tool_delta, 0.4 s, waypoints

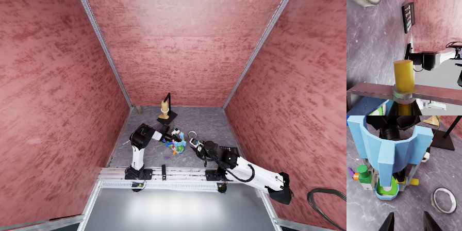R 154 689 291, -59 56 58, 56 -24 79, 33. L 70 804 361, 92 19 -34, 15 -98 -14, 14. Camera 873, 1 77 64, 100 -1 0

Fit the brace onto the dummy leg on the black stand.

R523486496504506517501 L500500500500500500486
